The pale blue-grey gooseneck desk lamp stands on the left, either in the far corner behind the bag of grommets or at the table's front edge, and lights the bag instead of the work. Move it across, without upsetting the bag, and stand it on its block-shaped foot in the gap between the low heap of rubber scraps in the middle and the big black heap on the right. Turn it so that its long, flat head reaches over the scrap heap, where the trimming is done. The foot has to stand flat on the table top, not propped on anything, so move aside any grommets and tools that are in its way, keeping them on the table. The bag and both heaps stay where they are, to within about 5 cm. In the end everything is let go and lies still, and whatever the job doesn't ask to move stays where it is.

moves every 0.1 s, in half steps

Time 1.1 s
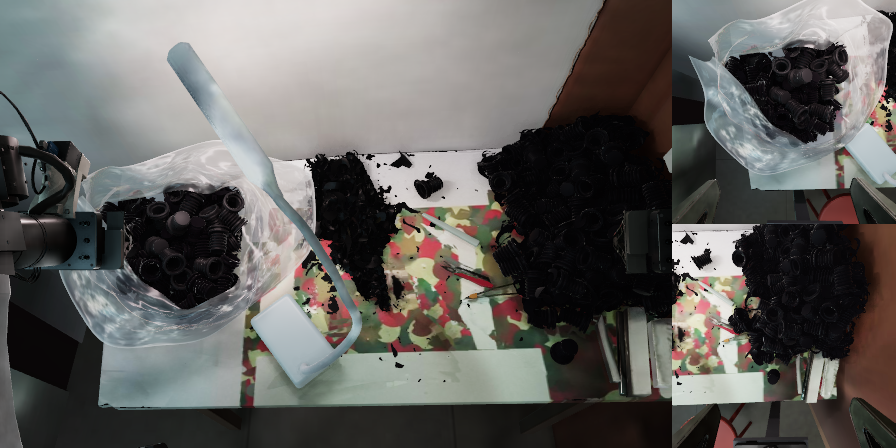C561 R590648320501589546600500498093 L413649327500589546600502497092

R485510510498492498494 L498514500503504492494
R472522521496484498494 L494528501508508483494
R454536534494476497486 L498538498513512472487
R446544540491470495488 L507532495520518465490
R453538532491472495494 L518518496521520469495
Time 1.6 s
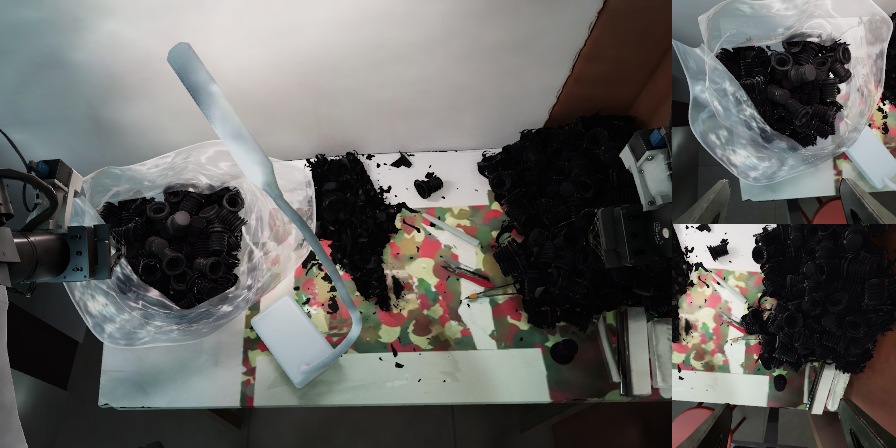C561 R583652324496590544600500510076 L409657327509588548600492497078

R454538534491472493488 L526512497522522467491
R450540536493468493488 L530510501524522465491
R450540536493468493494 L530508499524522467500
R450546536491468493489 L536504500524522467494
R448546540491468493489 L540500501526522467494
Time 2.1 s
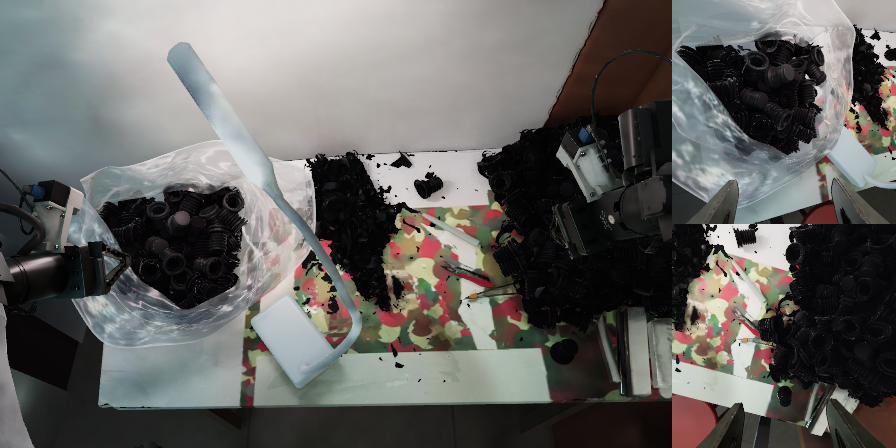C561 R571662333490593537595498531057 L411664326531579553595471487065

R448548538491468493495 L540496501526520467500
R450550540493468495491 L544490501526520467495
R452548542495466494491 L548486500526518467495
R452552542493466495500 L550482498528518467500
R453558544493466495495 L554478498526516465500
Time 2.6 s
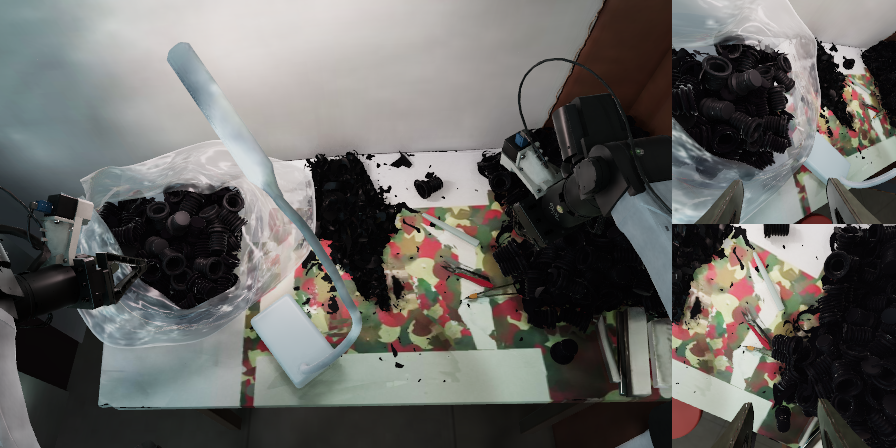C561 R562673341488595528588497548046 L417667326548567557587457477059

R453554548496466496495 L558472497526516465500
R453550550498466496500 L562470497526516465500
R464526538500474500500 L550470496519512472500
R464524540502474502500 L558468493517512470500
R465528548504474502500 L564466495518514468500
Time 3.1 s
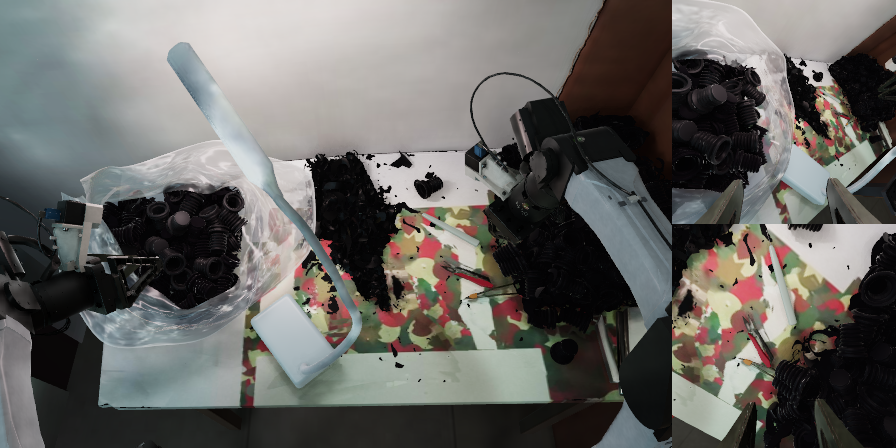C561 R556687348487597519577498563042 L426666327562550560577447464059

R458544555502470502500 L575464489518514462500
R466534538500476502500 L559468489510512467500
R466534538500476502500 L563468485506512465500
R465532546502476504500 L567468488510514465500
R460544555502472504500 L577468483510516461500
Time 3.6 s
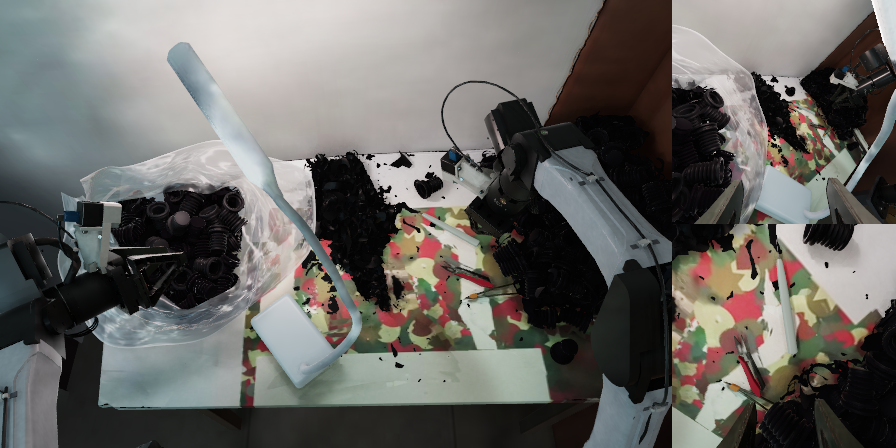C561 R552697355487598515569498572042 L435663328571535561568444453059

R459560549500472502500 L584468478505516453500
R459562547500474502500 L588472476498518448500
R464544538500478504500 L575482471486518451500
R468542534503484506500 L577490471478520450500
R470544534505486506500 L580488477484520449500
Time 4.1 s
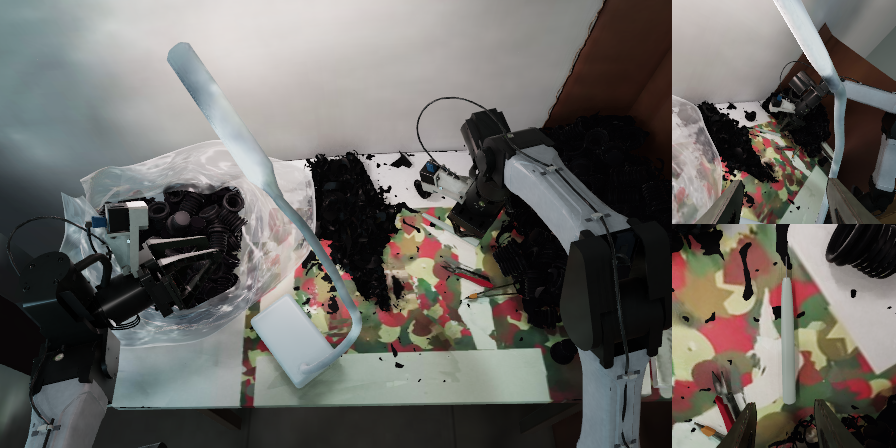C561 R547712362487599510559500581042 L452655326584505554547443432059

R473532525505490506500 L564494481479516458500
R474534517502492504500 L551506492469512461500
R476528515503494506500 L546504501478508466500
R479532510501494506500 L546500501486506469500
R482532504498496504500 L535502504485504474500
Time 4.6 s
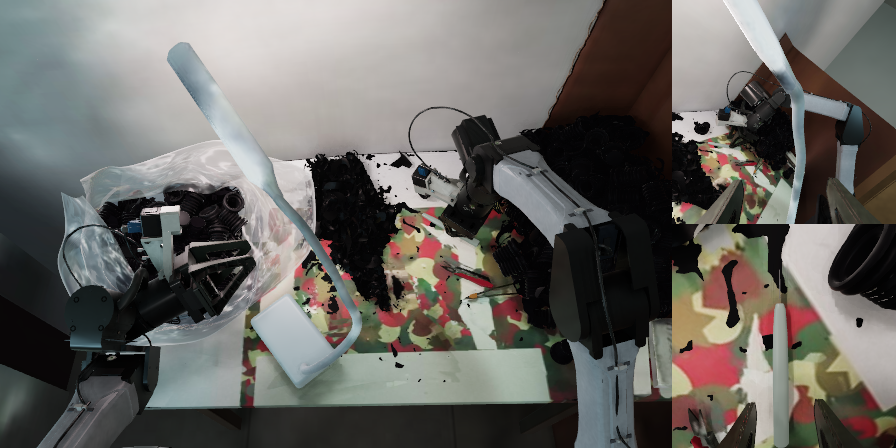C561 R544719366486598512557499582042 L464654323589488544526435428059

R484530500498496504500 L527500505487502477500
R485526496496496502500 L521500506490502481500
R487524491494496503500 L519500504492500485500
R487524491496496502500 L517500504492500487500
R487522495 L516498502497500488500
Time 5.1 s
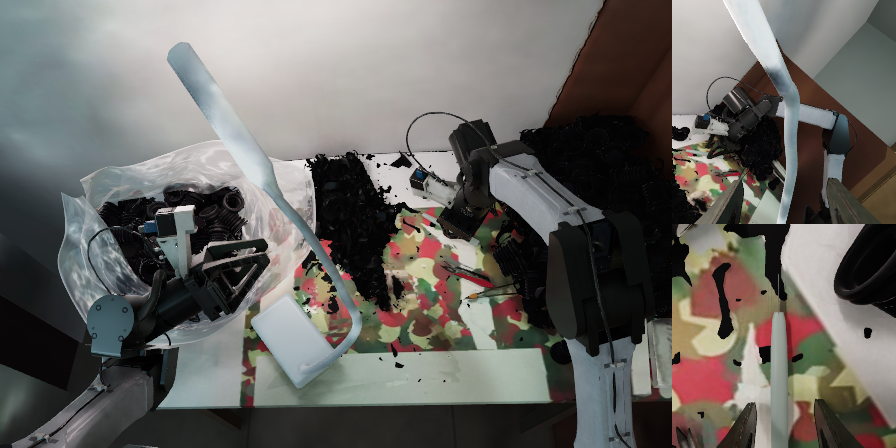C561 R544722367485598512557498582042 L469653323589480542518432429059

R487522493496496502500 L516498502497502488500
R487522493496496502500 L516500502497502490500
R489520493496496502500 L510500501495500493500
R489518493496498502500 L504500500495500494500
R489516493494498503500
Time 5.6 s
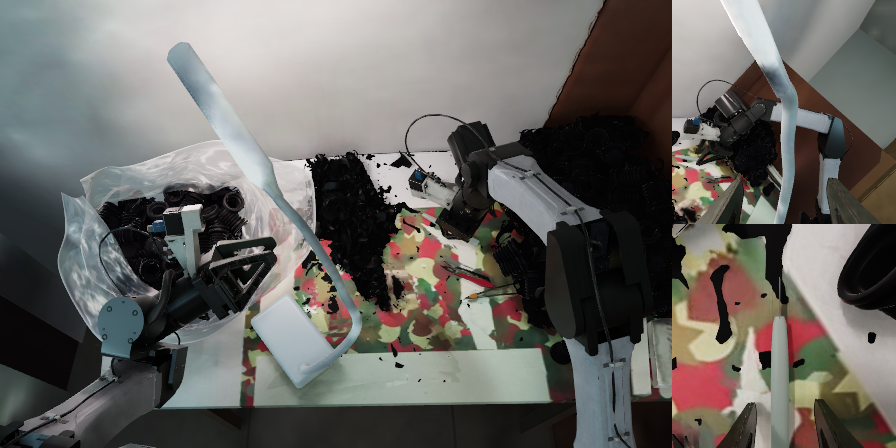C561 R543723367485598513557498582042 L472652324588476541515431429059

R489516493494498503500
R489516493496498502500
R489516493496498502500
R489516493494498503500
R489516493494498503500
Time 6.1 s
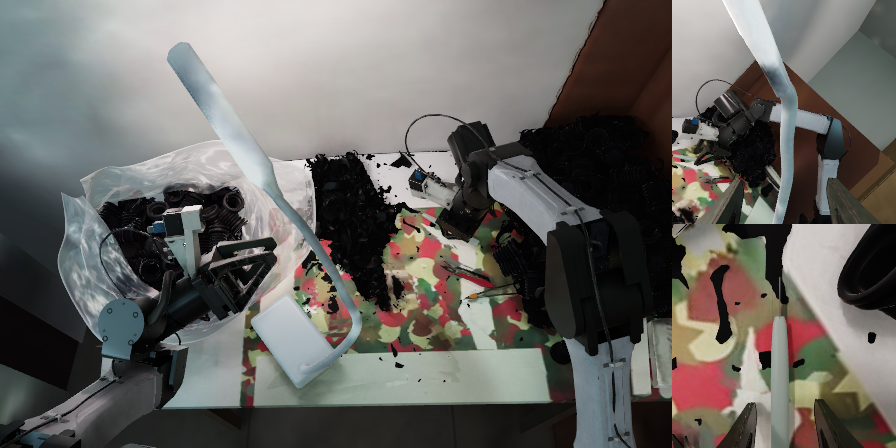C561 R543723367485598513557498582042 L472652324588476541514431429059

R489516493496498502500
R489516493496498502500
R489516493494498503460 L517496506502500500493
R489516491494498503460 L532490512502500500493
R491516493496498502484 L549482525502498500490
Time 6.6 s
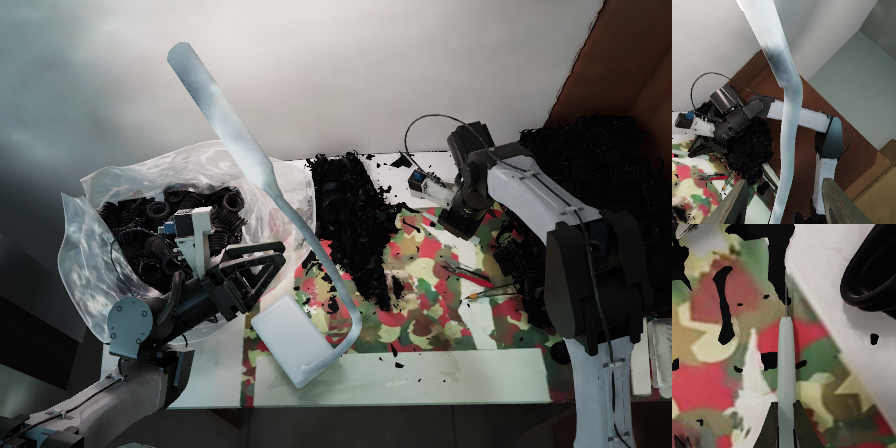C561 R543723367485598512557498582012 L475654323589477540512428432051

R493516495496498502489 L556468536506496501492
R493516493496498502489 L555458538512494501491
R493514493496498502489 L548458537514492500494
R493498493 L536464532512492501495
R493480493 L527468527512492499500
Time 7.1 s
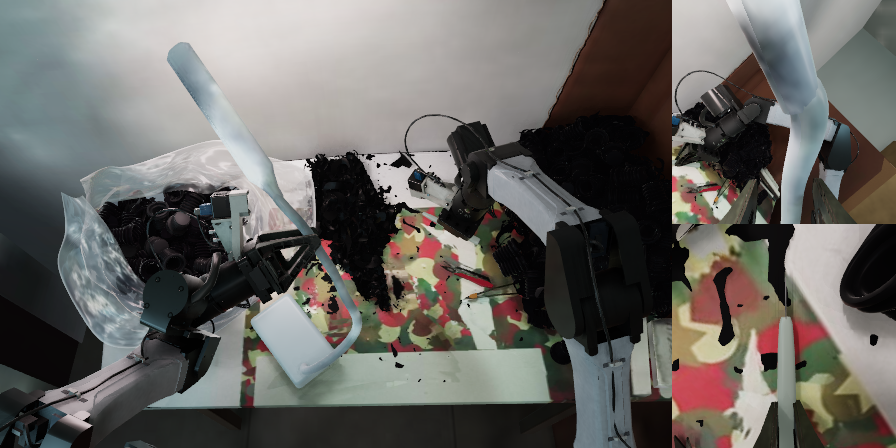C561 R543723367485598512557499582012 L486652328589478540512427432039

R493456495 L514470520512494499461
R492432501 L508476515510494501462
R492434517506498503490 L501480512508496501488
R491446523511498505490 L501480510508496501488
R492460519510498503490 L499480510508496501488
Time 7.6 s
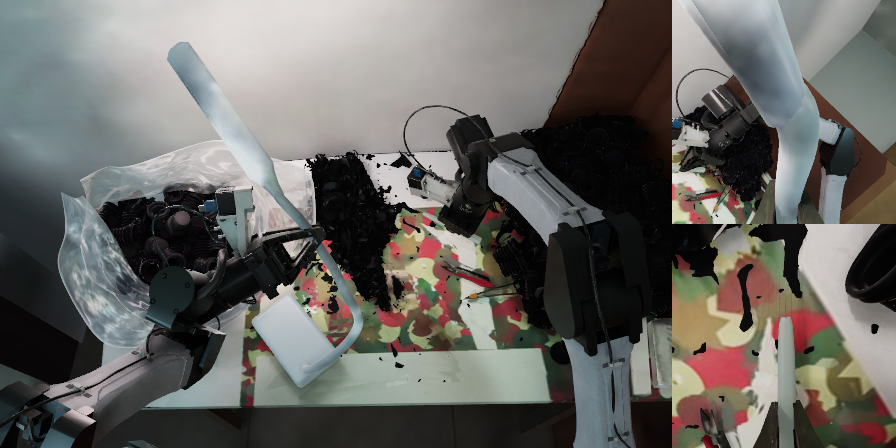C561 R543719365485599508556502583012 L488651329588477541513428431013

R494466515508498503490 L499480510508496501490
R494464515508500503490 L503466506508498499490
R496464515508500503490 L504452502508498499490
R495468513508500503490 L519438490510498497490
R497476508506500503490 L529422475511500495490
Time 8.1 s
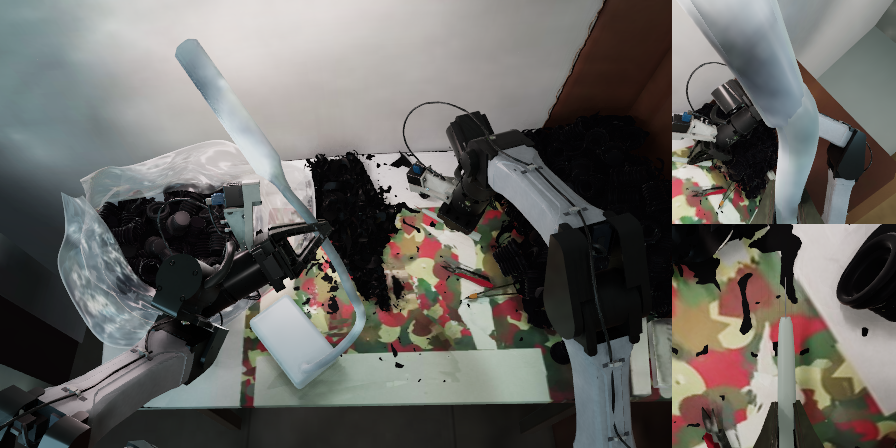C561 R542717366485598509556501583011 L491652331589483543517426435013

R499478506 L533402468515500492490
R499478506 L523386471519500488490
R499480506 L513378476524498485490
R500484504 L502390480524496485490
R500488502 L498400482521498488490
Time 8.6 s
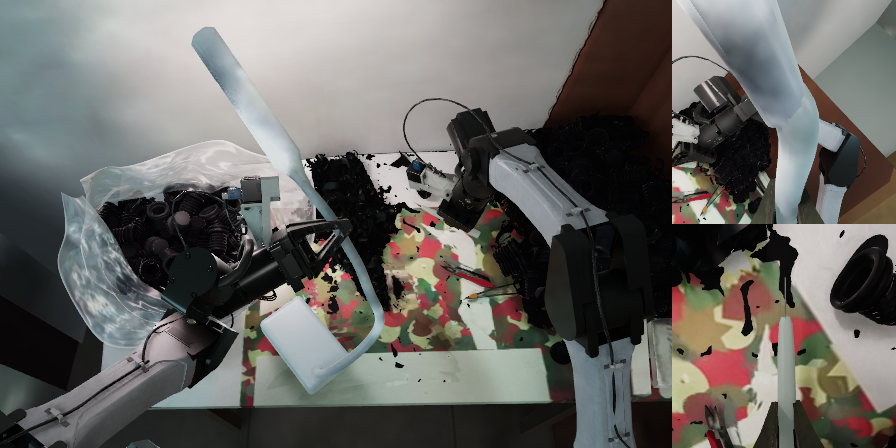C561 R542715366484598511556500583011 L497645328589484543518426435013

R502494500 L496408482517498490490
L496404480519500488490
R502504498 L493400477520500486490
R502504498 L494400479520502486490
R502504498 L494404479521502488490
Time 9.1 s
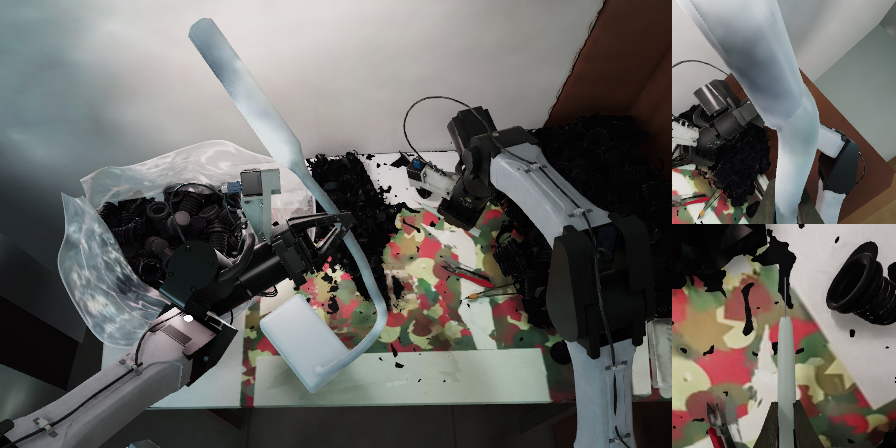C561 R542714367483598511556500583011 L497641329589485544519426436013

R502504498 L493406477519502488490
R502504498 L493408475519502488490
R502504498 L493412475520502486490
R502504498 L491416477520502486490
R502504498 L491420477519502488490
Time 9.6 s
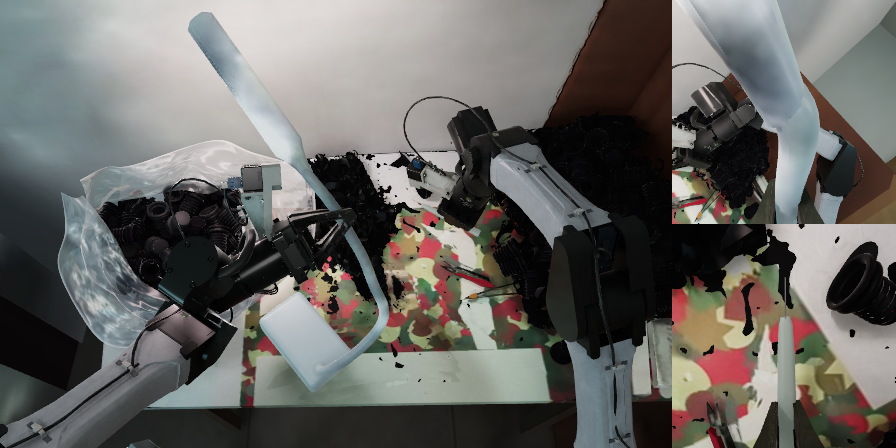C561 R542714367483598511556500583011 L498639329589485544519426436013

R500504498 L489420477519502488490
R500504498 L489420477521502488490
R500504498 L489420477520502486490
R502504498 L492432479517502488490
R502504498 L496456486511502493490
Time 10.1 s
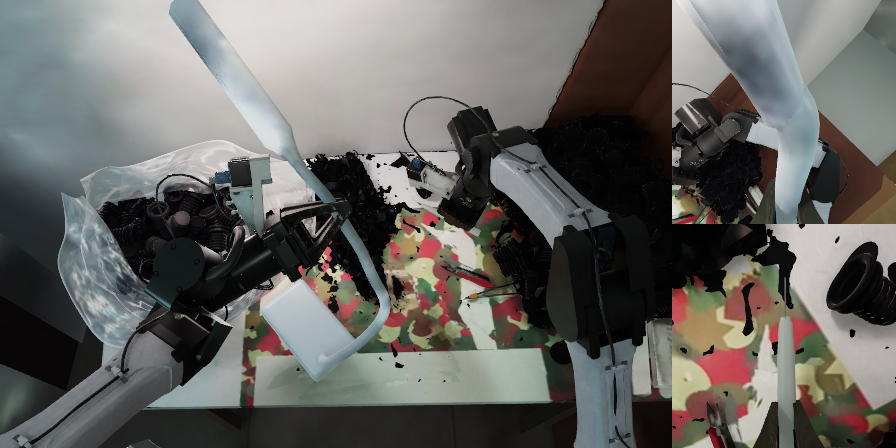C561 R542714366483598511556500583011 L497631327588478543516430431013

R502504498 L499484494
R500504498
L502506500
L502506500
L502506502
L500506502
L500506502
L502506502
L502506502
L502506502
L502506502
L502506502
R499502478 L500506502
R497502458498502498490 L500506502
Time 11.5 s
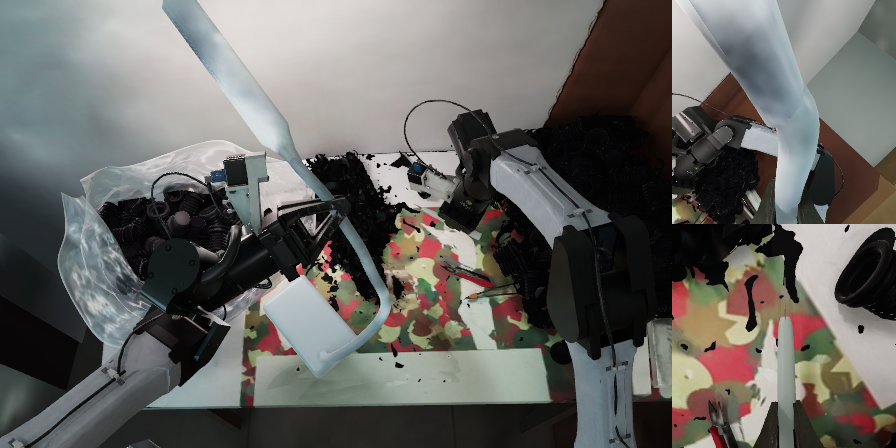C561 R542716364484598508556502583011 L496629326588476542515431429013

R492496434500506500490 L500506502
R486482431506508501490 L500506502
R487474435508508501490 L500506502
R489478435506510499490 L500506500
R492488430504512500490 L500504500
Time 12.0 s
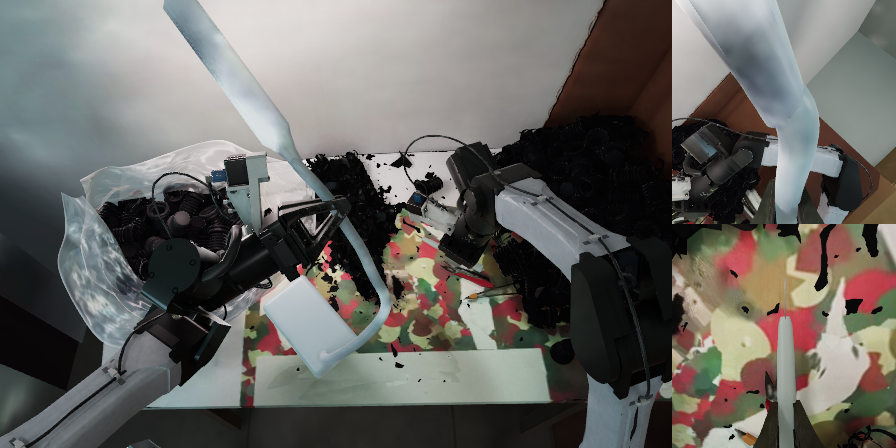C561 R540715348484598509557502582011 L497629326588476542515431429013

R491492423504514500490 L500504500
R494492450504512500490 L500504500
R495490452504512498490 L500504500
R494492446506512497490
R493494424504512498490
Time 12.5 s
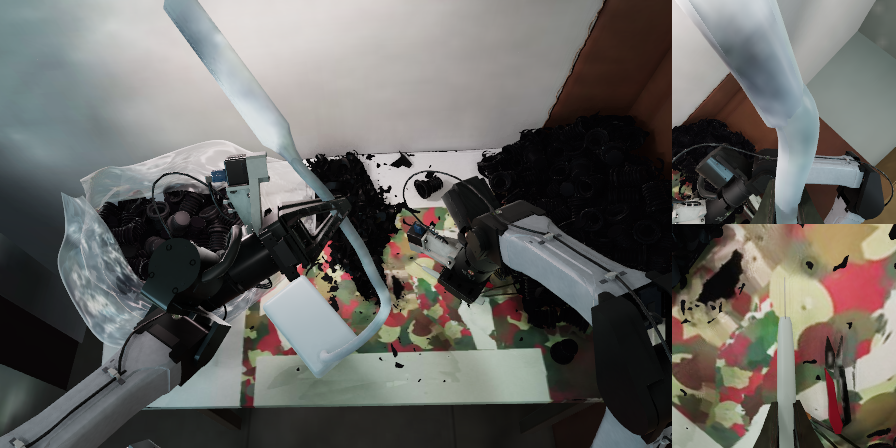C561 R539715334484598509560502580011 L497629326588476542515431429013

R495490452506512499490
R497492454506514499490
R496496446506514499490
R494498426504514498490
R493510438504514498490
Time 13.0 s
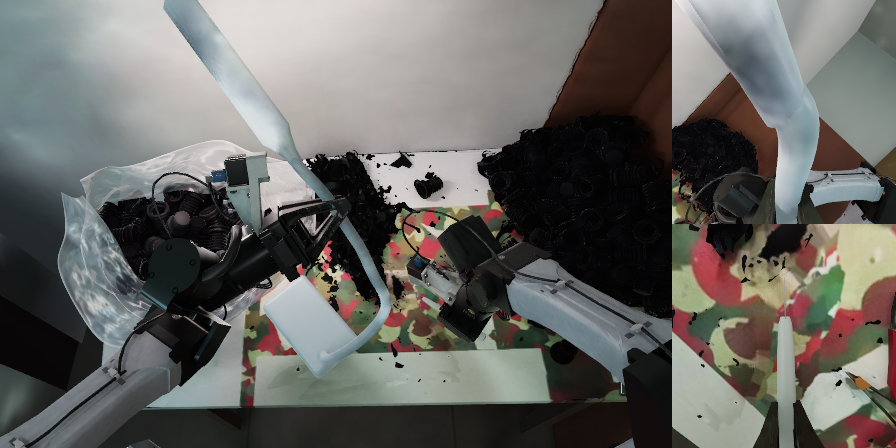C561 R537715318484598510562502578011 L497629326588476542515431429013

R494526450504514498490
R501540474502512498490
R505542489502510498490
R504524504504508498521
R504516502502506496521
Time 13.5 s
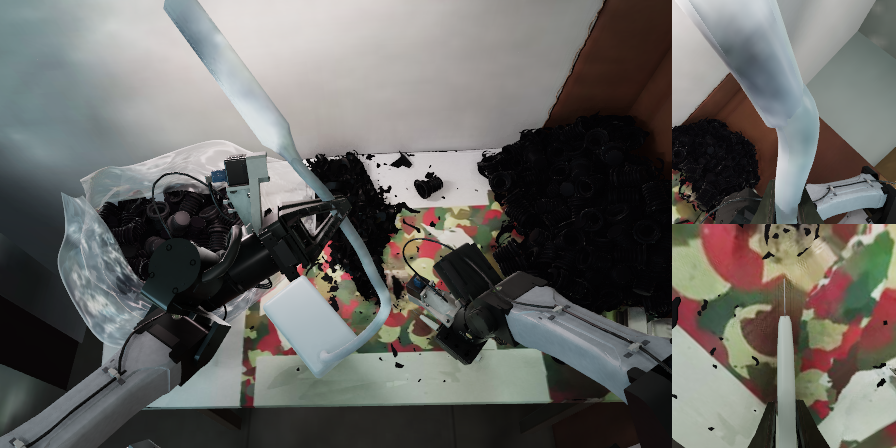C561 R536720313483598512565502576016 L497629326588476542515431429013

R504512502500506496516
R504510502500506496500
R504510502500504496500
R504510502502504496500
R504480502502508498500
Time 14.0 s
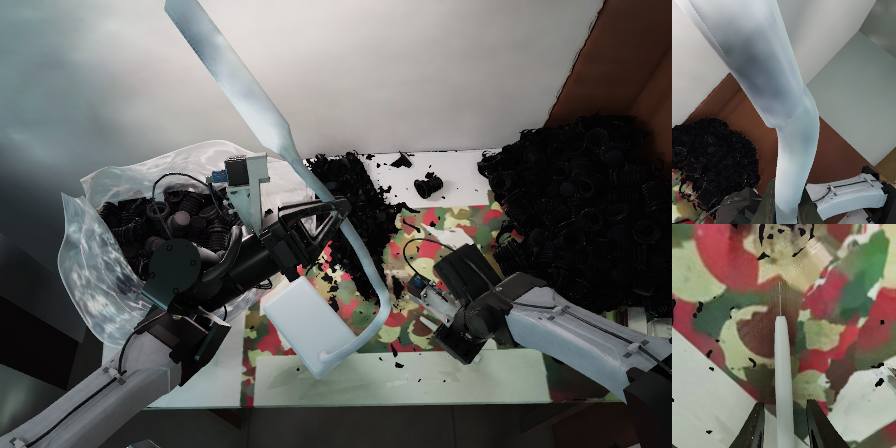C561 R536720313484598513566501575031 L497629326588476542515431429013

R504450500504512500500
R499442506506512501500
R488414521515512506500
R485396528517514508500
R487384526517516510500
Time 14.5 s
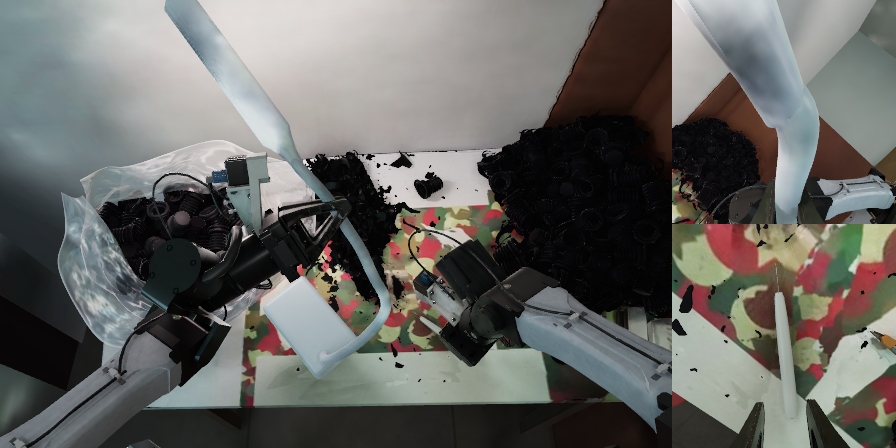C561 R538711310488599512571500570031 L497629326588476542515431429013

R485408528517514510500
R495410525517516510500
R506406515515518508500
R510388517519520508500
R503404524519516510500
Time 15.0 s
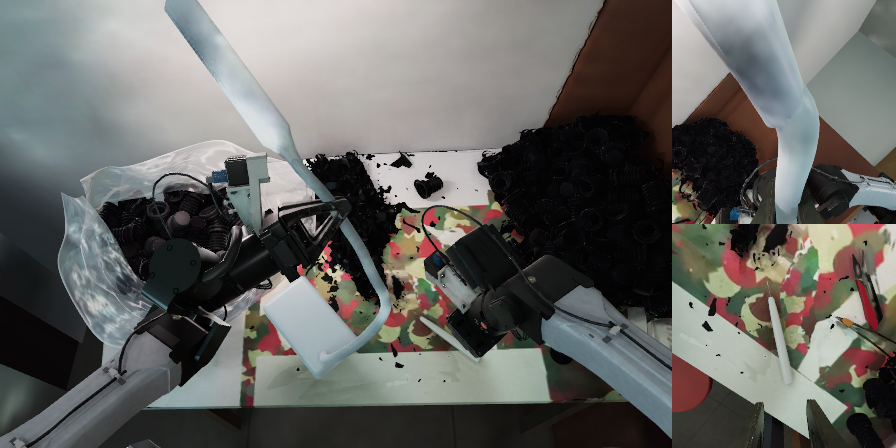C561 R539698310487598517577499564031 L497629326588476542515431429013

R518412520519520510505 L508496513500494500490
R538416512517522508505 L517494524500490500490
R550404512519526510500 L522488536500484500490
R534416518521520510500 L516476532504484498490
R542426515519520508506 L517454544507476495490
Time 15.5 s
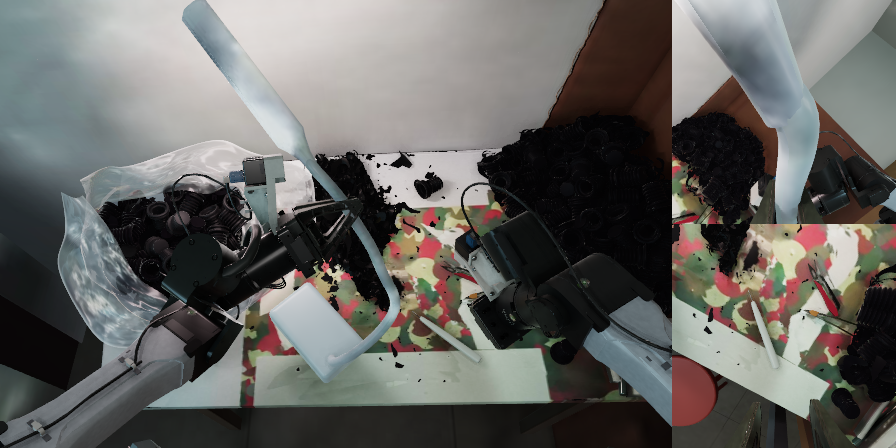C561 R546685311486595527585497553037 L500634330587480546519428434013

R559434507517522508506 L524442556509470495490
R573428506519526508500 L532440567509466495490
R551436508519518508500 L518450554510470497490
R551440506519516508506 L517454556508468497490
R561444503517516506506 L519456562508466497490
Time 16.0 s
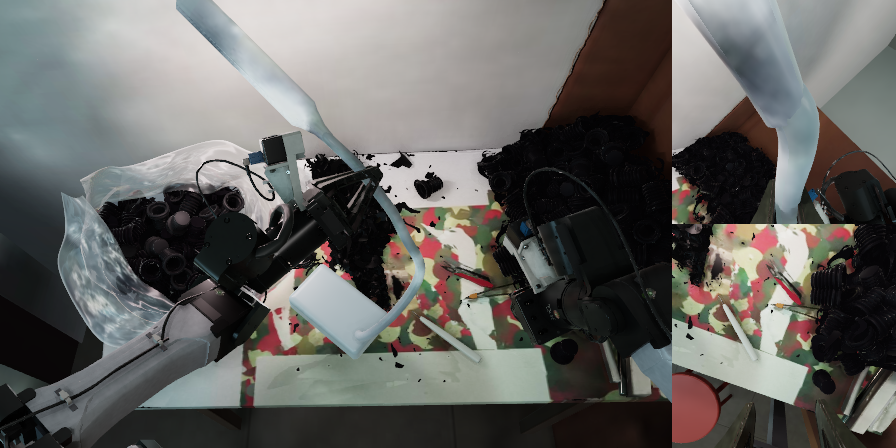C561 R559678311490593535593497536045 L507631340579480558529428437013

R574438498519518506500 L528450569508462497490
R550444500517510506500 L516454553508468497490
R548442500519508506506 L512454553508468497490
R554442498517510508506 L515454557508466497490
R568436496519512508500 L521454564508462497490
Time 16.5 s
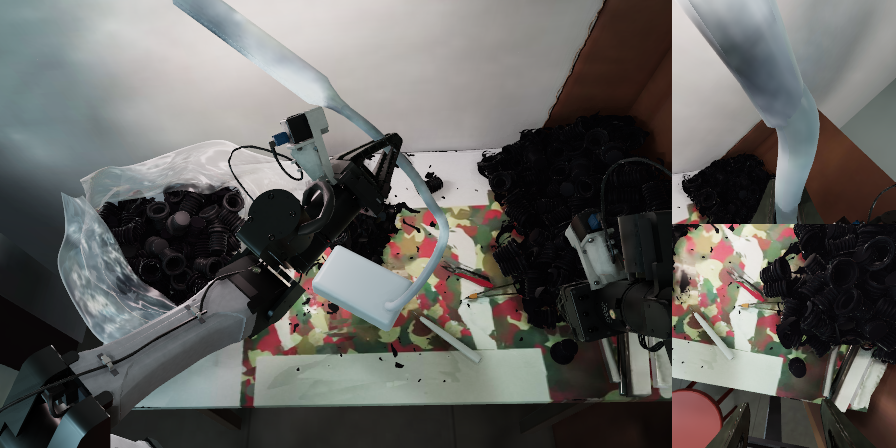C561 R573673310493591540598498522051 L512629350568480570539429442013

R546442499519504506500 L514460549508470497490
R544442499519504504500 L514462553508466497490
R552442496519506506500 L519462562506462497490
R550442498521508504500 L521458558506464497490
R524454501518498502500 L521464562506460497490
